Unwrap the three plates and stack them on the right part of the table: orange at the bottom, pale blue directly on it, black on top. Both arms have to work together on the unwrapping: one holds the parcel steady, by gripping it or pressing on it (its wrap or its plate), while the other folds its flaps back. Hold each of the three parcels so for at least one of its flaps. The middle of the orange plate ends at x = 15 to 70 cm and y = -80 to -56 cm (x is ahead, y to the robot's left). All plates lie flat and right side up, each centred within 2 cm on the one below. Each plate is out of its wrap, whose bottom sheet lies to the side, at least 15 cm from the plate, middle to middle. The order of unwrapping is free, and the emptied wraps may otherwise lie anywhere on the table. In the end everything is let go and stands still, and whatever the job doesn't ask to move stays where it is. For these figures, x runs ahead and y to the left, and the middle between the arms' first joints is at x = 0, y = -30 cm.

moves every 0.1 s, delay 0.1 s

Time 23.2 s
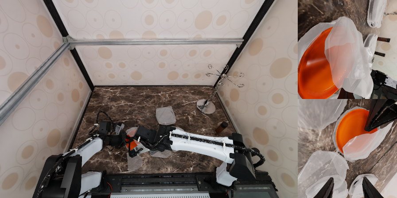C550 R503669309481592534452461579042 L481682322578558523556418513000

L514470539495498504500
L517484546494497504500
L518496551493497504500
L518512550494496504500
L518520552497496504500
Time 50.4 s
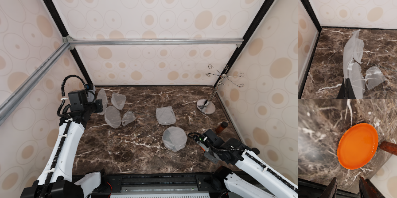C550 R592676301528590534557456569032 L425642358496558581600498507002

L451534513510507503499
L461534514509507503499
L470532512508507504499
L478529511509506504499
L480529511509505505499
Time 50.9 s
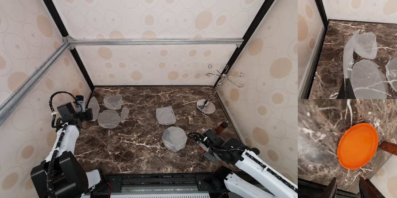C550 R592676301528590534557456569032 L409661358498556583600496504002

L481529510508504505499
L482527509507503504499
L486511509507503504499
L490499508507502504499
L494494506505502504499
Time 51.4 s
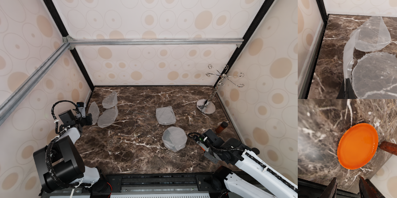C550 R592676301528590534557456569032 L404673360500553585600497502002

L496495504504501503499
L496499502502501502521
L496500502502500502521
L497500501501500501515
L498501501
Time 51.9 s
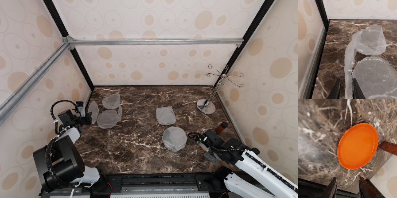C550 R592676301528590534557456569032 L404671361499550586600500501022

L499501500
hold
L499488495500500500524
L500476490500500500524
L508459482499502500514
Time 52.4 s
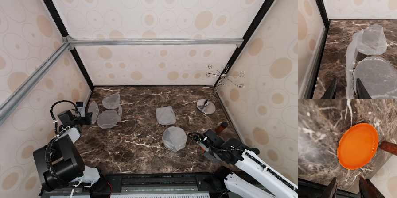C550 R592676301528590534557456569032 L403672359499551586600499501045

L517443477500504500500
L543455476498509501500
L566479473494512499500
L584507471489515498505
L588523469486515498505
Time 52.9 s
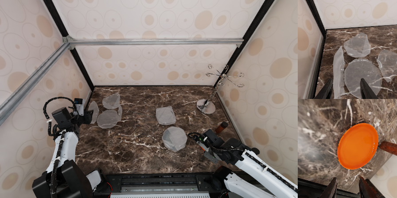C550 R592676301528590534557456569032 L420654352509549587599503488049

L581526468485512499500
L576522470487510500500
L573519471488509502500
L571518472488507503500
L568518473489506504500
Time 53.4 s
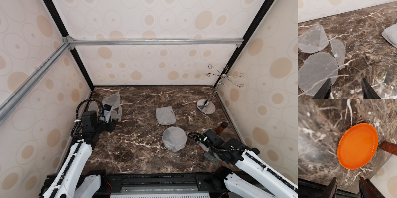C550 R592676301528590534557456569032 L458661342532559574592501460051

L565517475490504504500
L563516476491503505500
L563516479491503505500
L564510483493503505505
L566501488496504504505
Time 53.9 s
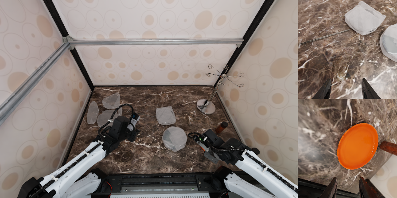C550 R592676301528590534557456569032 L491671329542572556580499441054

L570497489498504503500
L572497489499505503500
L574497489499506503500
L575497489499507503500
L567496491499506502500
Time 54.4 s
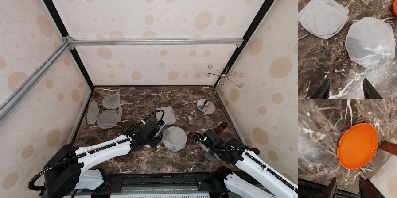C550 R592676301528590534557456569032 L524675321546578543568500427056

L558497490499506503500
L531498494500502503500
L511497498500499503505
L497497500500497503500
L496496501501496503500
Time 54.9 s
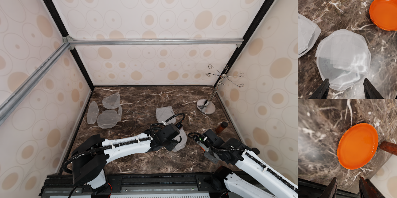C550 R592676301528590534557456569032 L539675318549579537562499421060

L497495502501496502500
L498494503501496502500
L498494503501497501500
L498496502
L498500501
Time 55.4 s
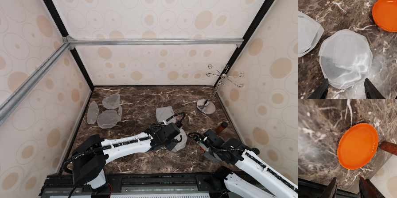C550 R592676301528590534557456569032 L538674319547579539564500424060

hold
hold
hold
hold
L510507507
L520516514
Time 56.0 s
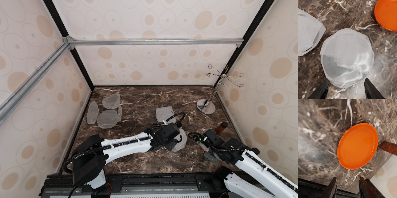C550 R592676301528590534557456569032 L538674319546580540565501424060

L529527521
L533534523
L524532518
L516526513502501497500
L510521507502502496500
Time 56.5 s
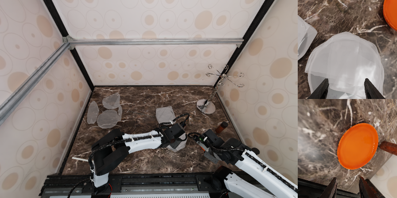C550 R592676301528590534557456569032 L547688325543582539566502425060

L507523504502502496500
R490501508508499509500 L503521502
R479502517516497517500 L499519500
R464504528518495537489 L497516499
R451502538517493553489 L494518497498502502500
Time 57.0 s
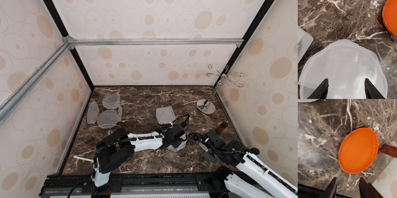C550 R589678304516589542563458565027 L550689327548577542565500424060

R442499544503491563487 L493519497498502503500
R430496546492482567493 L493519497498502504500
R425492544476478562491 L481517494497501504500
R425484542467477557495 L468515492497500504500
R431476540459480542495 L455513489497500504500
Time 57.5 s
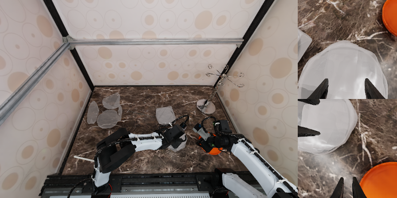C550 R573684318454587514571527564009 L549691327551575542564500423060

R441478530450483528500 L445510486496499505500
R452481513451484512494 L443511484495500506500
R462485496451486501500 L445513482495500506500
R479485480464492498500 L447513481495501506500
R490484475475496499500 L447513481495501507500
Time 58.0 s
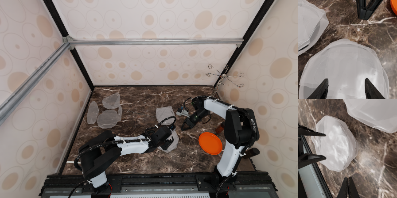C550 R556683335443574463553567552000 L532690324551574544565501424060

R498485474484500500500 L447513481495501507500
R499488483489500500500 L446513480494501507500
R498491489492500501500 L446513480495501507500
R498492491494500501500 L446513479495501507500
R498494494495501501500 L446514479495501507500
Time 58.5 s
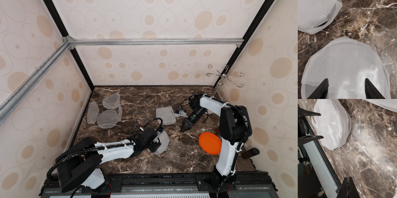C550 R556680330445570454554572544000 L514690321550574544566501425060

R497496496497501501500 L447514479494502507500
R497498499 L446514478494502507500
R498499500 L447515477494502507500
L448515476494503507500
L451515476493503507500
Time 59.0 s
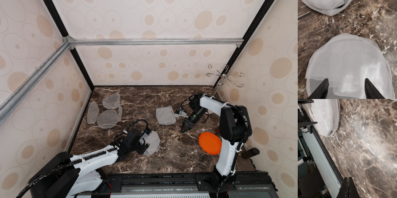C550 R556679329444568453554573542000 L497690318550573546567501426060

L465515478493503507500
L479516479493504507500
L489516481493504506500
L490515482493503506500
L492507484493502506500
